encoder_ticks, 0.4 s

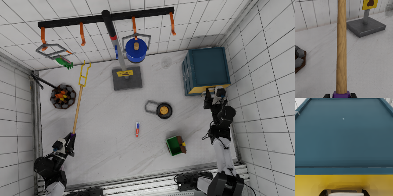R joints -21 92 51 23 -17 -5, 463 -429 194, 95 -5 -32, -5 -100 -2, 38. L joints 23 78 20 34 50 18, 336 305 135, 83 -49 -27, -50 -86 2, 20. Camera 283 -74 1164, 19 -3 -98, -14 -99 0
1807,3096,2626,2304,1853,1996,38,2313,2937,2272,2433,2622,2258,20

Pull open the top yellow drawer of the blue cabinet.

1771,2966,2508,2278,1810,1975,27,2313,2937,2272,2433,2622,2258,9
